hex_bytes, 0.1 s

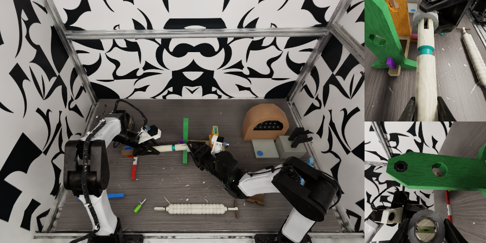R 31 720 452, -68 12 73, 16 99 -1, 43. L -107 744 456, 82 57 -4, -2 -5 -100, 26. Camera 882, 0 78 63, 100 0 0

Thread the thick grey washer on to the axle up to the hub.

7D9801829800800800A9B80D80B7FB800800800DD0
